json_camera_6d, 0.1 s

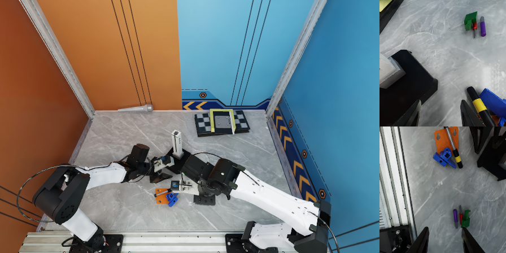R 36 243 693, -19 47 86, 5 -87 49, 41. L -98 213 894, 77 24 59, 21 78 -59, 50. Camera 896, 0 -64 -77
{"right": {"position": [0.036, 0.243, 0.693], "rotation": [-0.980, -0.137, -0.146, 0.050, -0.872, 0.488], "gripper": 0.041}, "left": {"position": [-0.098, 0.213, 0.894], "rotation": [0.597, -0.582, -0.552, 0.211, 0.778, -0.592], "gripper": 0.050}}

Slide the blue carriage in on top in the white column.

{"right": {"position": [0.038, 0.246, 0.695], "rotation": [-0.983, -0.128, -0.133, 0.048, -0.870, 0.490], "gripper": 0.040}, "left": {"position": [-0.094, 0.225, 0.862], "rotation": [0.647, -0.482, -0.591, -0.019, 0.765, -0.644], "gripper": 0.050}}
